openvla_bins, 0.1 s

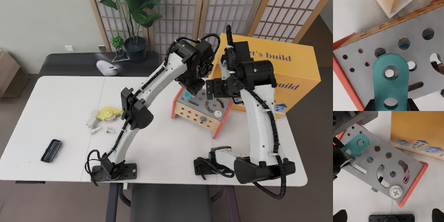R 205 -68 690, -1 9 100, 100 -5 1, 94. L 111 -87 808, 20 41 89, 64 63 -43, 34. Camera 862, -1 -51 -86

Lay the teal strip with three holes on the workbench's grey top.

128 128 128 128 128 128 255 128 128 128 128 127 128 0
